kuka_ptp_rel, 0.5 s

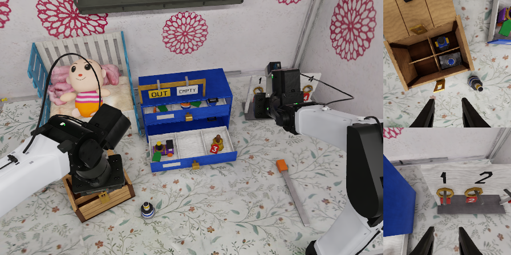R joints 0 94 57 0 6 4, 460 -321 137, 80 -10 -59, -13 -99 0, 33. L joints -38 88 73 -63 -11 -41, 263 136 141, 28 3 -96, 6 -100 -2, 37. Camera -119 2 745, 65 -12 -76, -18 -98 0

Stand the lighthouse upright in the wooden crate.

R: PTP_REL {A1 0.05, A2 -0.26, A3 -0.47, A4 0.43, A5 0.01, A6 0.04}
R: GRIP(34.3)
L: PTP_REL {A1 -5.47, A2 13.71, A3 12.68, A4 -4.95, A5 7.44, A6 -2.96}
L: GRIP(37.9)
